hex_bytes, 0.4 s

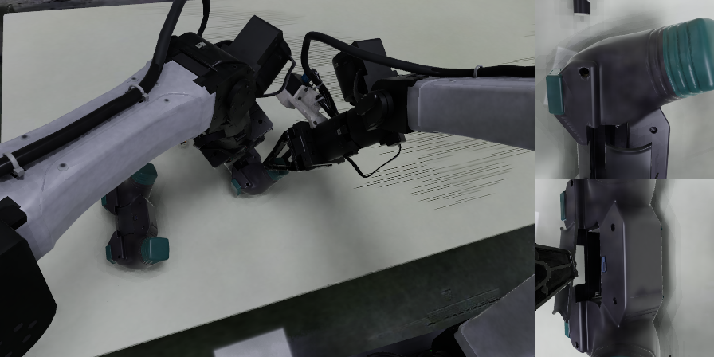R 87 501 326, -64 77 5, 69 55 47, 37. L 21 492 344, 15 93 35, 76 -33 56, 21. Camera 562, 12 86 50, 99 -14 0

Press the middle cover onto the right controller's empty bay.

800800800800800800AA48017EC826825808811D54
